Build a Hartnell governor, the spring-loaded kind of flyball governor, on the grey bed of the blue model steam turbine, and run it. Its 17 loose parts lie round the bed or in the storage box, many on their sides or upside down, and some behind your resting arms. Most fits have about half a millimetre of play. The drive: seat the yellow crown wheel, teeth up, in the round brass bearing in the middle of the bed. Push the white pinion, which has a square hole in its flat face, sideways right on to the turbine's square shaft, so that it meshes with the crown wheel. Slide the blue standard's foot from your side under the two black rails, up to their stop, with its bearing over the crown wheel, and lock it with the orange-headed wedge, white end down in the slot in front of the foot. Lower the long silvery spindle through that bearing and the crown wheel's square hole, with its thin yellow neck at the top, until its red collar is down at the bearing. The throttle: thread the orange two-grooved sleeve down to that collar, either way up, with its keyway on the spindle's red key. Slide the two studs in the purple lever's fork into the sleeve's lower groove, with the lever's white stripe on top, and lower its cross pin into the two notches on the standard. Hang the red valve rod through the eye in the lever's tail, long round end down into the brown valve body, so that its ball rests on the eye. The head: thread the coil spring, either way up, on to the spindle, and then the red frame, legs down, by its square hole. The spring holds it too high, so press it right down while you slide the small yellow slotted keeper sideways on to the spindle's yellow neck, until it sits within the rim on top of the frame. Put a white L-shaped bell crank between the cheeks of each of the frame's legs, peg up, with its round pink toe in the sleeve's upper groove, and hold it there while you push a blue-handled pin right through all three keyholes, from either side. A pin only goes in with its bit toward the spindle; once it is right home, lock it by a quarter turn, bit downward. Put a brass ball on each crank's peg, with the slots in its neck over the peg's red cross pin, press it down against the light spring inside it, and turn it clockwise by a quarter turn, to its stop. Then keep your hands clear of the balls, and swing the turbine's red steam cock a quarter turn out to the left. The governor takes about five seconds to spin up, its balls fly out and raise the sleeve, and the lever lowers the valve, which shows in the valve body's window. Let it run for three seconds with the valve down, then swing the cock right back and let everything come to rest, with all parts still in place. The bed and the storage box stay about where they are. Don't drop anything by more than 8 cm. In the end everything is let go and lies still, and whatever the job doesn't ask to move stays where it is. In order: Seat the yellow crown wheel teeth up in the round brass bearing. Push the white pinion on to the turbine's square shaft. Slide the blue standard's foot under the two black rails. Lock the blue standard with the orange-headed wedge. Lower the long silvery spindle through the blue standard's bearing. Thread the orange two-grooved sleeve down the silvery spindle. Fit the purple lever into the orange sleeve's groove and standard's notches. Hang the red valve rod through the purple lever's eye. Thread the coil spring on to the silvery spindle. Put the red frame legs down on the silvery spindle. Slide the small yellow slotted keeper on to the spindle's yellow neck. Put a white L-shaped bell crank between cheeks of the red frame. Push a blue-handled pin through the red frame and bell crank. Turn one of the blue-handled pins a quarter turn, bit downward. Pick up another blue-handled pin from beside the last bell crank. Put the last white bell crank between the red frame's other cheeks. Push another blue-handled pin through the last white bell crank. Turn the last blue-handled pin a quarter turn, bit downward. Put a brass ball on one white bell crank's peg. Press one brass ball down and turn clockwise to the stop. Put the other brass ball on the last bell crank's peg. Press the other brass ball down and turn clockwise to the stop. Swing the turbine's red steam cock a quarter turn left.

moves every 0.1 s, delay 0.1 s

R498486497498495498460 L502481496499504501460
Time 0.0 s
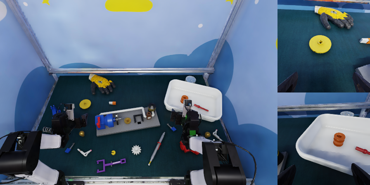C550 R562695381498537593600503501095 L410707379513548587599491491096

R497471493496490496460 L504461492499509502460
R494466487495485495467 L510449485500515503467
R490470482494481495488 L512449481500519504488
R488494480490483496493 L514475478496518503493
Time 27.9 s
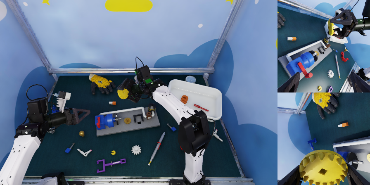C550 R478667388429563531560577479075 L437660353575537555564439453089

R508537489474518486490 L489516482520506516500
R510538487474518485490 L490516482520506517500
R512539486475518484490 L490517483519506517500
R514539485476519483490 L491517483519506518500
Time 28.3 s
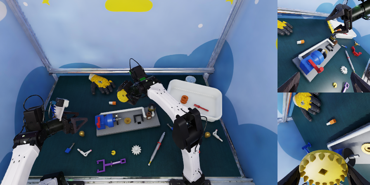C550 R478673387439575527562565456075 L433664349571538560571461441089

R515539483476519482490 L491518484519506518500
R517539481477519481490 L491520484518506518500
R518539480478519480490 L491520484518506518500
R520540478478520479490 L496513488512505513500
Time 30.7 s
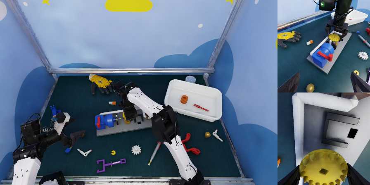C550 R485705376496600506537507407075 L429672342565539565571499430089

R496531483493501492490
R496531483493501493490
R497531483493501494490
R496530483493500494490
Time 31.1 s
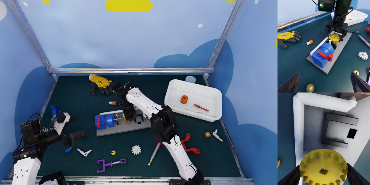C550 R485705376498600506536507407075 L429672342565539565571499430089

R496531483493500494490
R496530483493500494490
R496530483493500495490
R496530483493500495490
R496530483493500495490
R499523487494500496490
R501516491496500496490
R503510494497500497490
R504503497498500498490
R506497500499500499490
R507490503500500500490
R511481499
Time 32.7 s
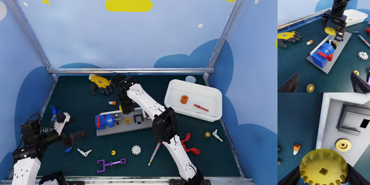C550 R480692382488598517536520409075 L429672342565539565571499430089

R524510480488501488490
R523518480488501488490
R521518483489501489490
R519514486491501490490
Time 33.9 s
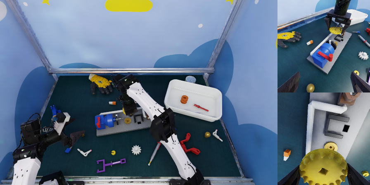C550 R486693377497600507537507407075 L428672342565539565571499430089

R500498500
R499498500
R499497500
R498495501
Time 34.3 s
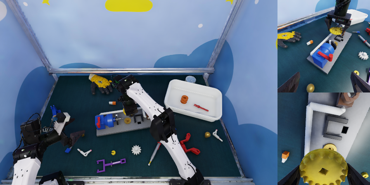C550 R486694377499600506537506407075 L428672342565539565571499430089

R498495502
R498495501
R498495501
R498495501
R499495501
R499495500
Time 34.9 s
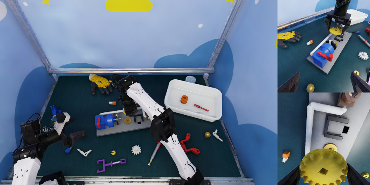C550 R486694377498600507537507407075 L428672342565539565571499430089

R499496500
R499496500
R499498500
hold
hold
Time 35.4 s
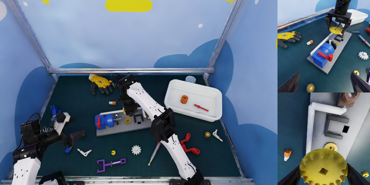C550 R486693377498600507537508407075 L428672342565539565571499430089

hold
R503513495498501495490
R507525489497501490490
R509540488496501488490
R508544488497501489490
R503533494500501494490
R500521500502502498490
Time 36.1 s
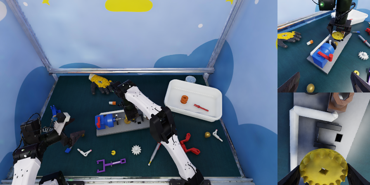C550 R490704373509600502538498407075 L428672342565539566571499430089

R497513503504502500490
R498512502503502500490
R499515500
R495514498
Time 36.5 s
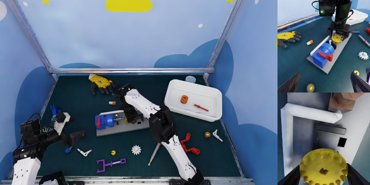C550 R490709374510599504537500407075 L428672342565539566571499430089

R491511496
R489510495
R491510495
R493514495498501498490
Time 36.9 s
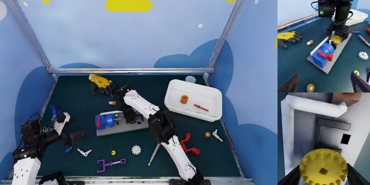C550 R487708374508599507537503407075 L428672342565539566571499430089

R496519494497502497490
R493520493496501497490
R490521493496501497490
R490521493496501497490
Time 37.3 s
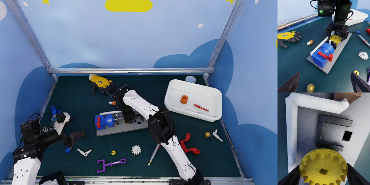C550 R486708374508599508537504407075 L428672342565539566571499430089

R493520492496501498490
R493518492496501498490
R493518492496501499490
R493518492496501499490
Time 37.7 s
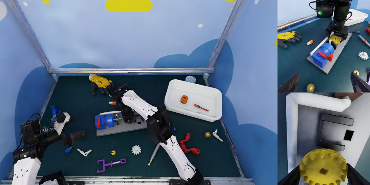C550 R485709374509599508536504407075 L428672342565539566571499430089

R493518492496501499490
R494517492496500499490
R496512495497500500490
R502505499
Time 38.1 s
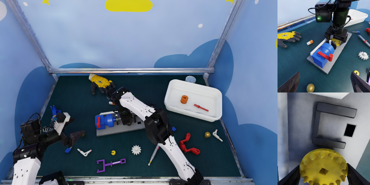C550 R483712372510599506537502407075 L428672342565539566571499430089

R505501502
R504501501
R503501500
R503501500
R503501500
hold
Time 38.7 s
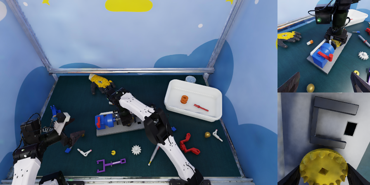C550 R483713372510599505537501407075 L428672342565539566571499430089

R501498500
R501497500
R501497500
R501497500
R501497500
R501497500
R501497500
R501497500
R501497500
R501497500
R501497500
R501494501500501501490
R502490502
R502493502
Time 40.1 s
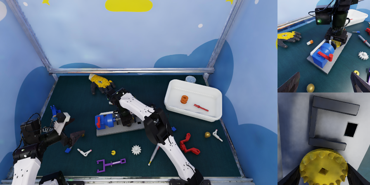C550 R483714372510599504536500407075 L428672342565539566571499430089

R501495501
R501499501
R501501501
R501501502
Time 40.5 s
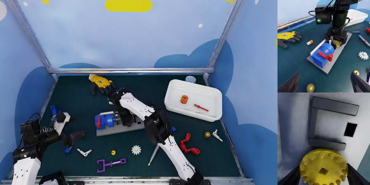C550 R483714372509599504536500407075 L428672342565539566571499430089

R501500502
R501500502
R501500502
R501500502
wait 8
R501500501501501500514
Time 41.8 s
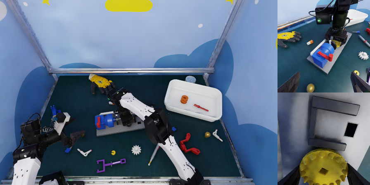C550 R483714372509600504536500407075 L428672342565539566571499430089

R501500501501501500512
R501500501500500500511
hold
R496499499
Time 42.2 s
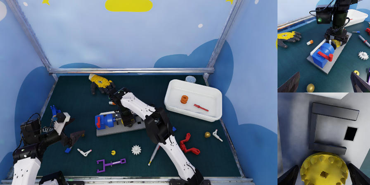C550 R484714372509600504535500406086 L428672342565539566571499430089

R496499498
R496499499
R498500499
hold
